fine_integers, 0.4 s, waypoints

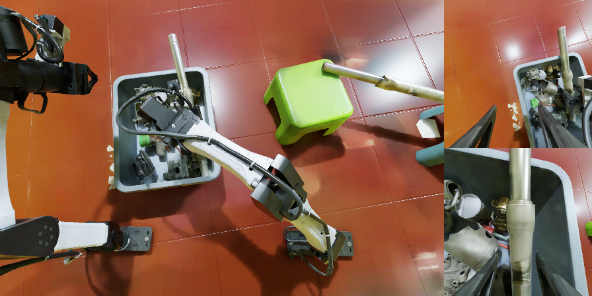R 383 103 104, 62 0 -79, 17 -97 14, 56. L 391 333 299, 53 -4 -85, -9 -100 -1, 63. Camera 90 -24 784, 26 2 -97, 2 -100 -2
38332,10309,10351,28801,3258,9914,5570,39114,33299,29903,29986,-1337,8666,6294

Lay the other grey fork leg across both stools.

38387,9925,8951,28782,3389,9498,1274,39114,33305,29943,30036,-1229,8760,6388
